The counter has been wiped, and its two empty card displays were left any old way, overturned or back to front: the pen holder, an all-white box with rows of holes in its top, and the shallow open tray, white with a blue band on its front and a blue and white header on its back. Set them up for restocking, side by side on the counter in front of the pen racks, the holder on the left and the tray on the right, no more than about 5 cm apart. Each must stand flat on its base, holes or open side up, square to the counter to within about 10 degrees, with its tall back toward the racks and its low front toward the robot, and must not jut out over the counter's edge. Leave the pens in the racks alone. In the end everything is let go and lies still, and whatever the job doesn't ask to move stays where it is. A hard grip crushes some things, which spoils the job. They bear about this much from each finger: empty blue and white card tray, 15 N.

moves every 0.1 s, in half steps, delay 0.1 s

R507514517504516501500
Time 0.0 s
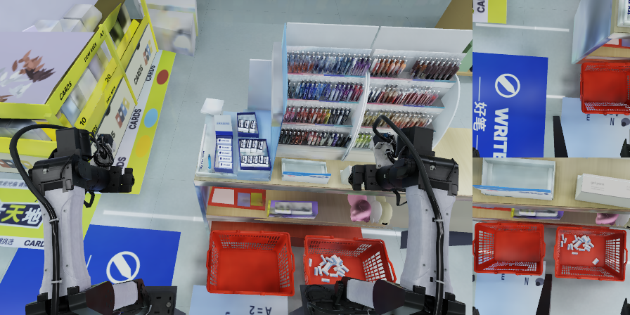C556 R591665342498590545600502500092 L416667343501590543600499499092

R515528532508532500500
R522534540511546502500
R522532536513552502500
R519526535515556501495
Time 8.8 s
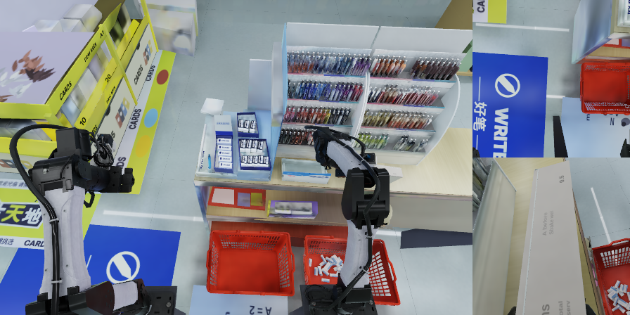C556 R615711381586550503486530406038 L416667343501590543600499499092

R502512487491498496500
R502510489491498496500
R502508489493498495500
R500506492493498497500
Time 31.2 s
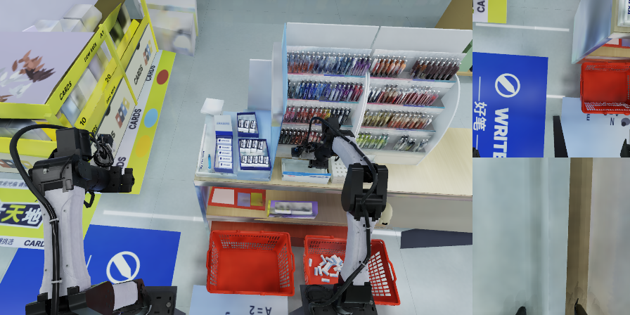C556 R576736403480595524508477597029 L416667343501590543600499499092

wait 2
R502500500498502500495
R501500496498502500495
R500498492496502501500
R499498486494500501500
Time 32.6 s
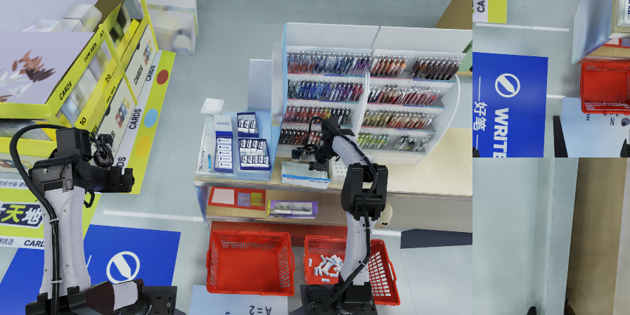C556 R576736397480597515509486599016 L416667343501590543600499499092

R494498479491500504500
R493500477491500504500
R493500477491500504500
R494500483493500504500
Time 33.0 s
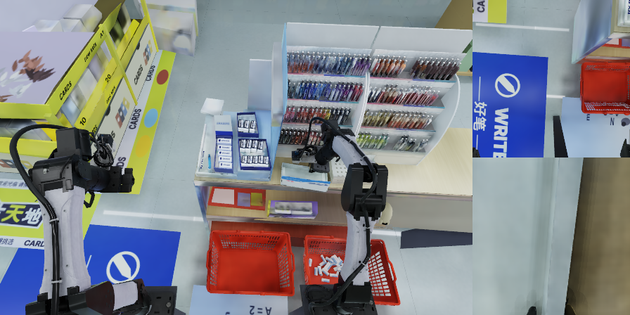C556 R576736395480597512509490599016 L416667343501590543600499499092

R493500485493500504500
R493500487
R494500491
R494500491
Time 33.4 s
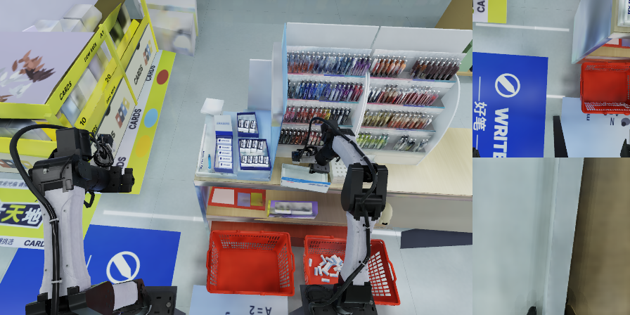C556 R576736394480597510509492599016 L416667343501590543600499499092

R494498491
R495500495
R495498497
R496500499
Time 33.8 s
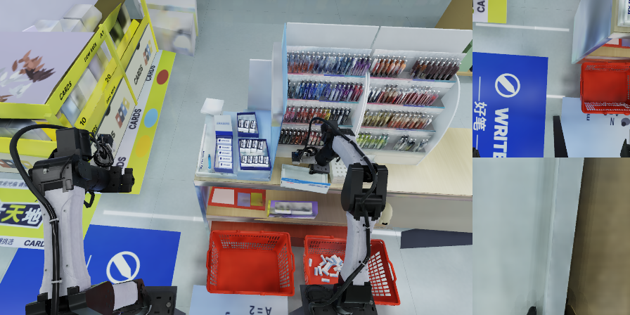C556 R576736393479597509509493599016 L416667343501590543600499499092

hold
hold
hold
hold
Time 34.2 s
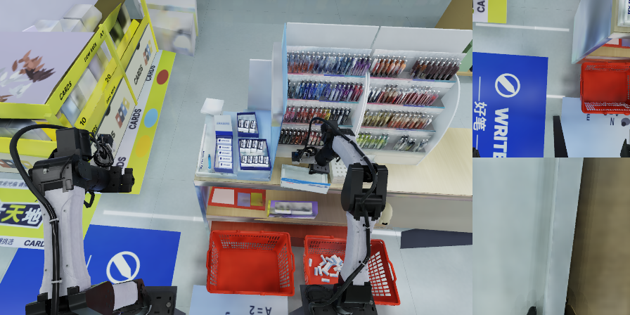C556 R575736393478597508509493599016 L416667343501590543600499499092

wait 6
R500500498500500500495
R500500498500500500495
hold
hold
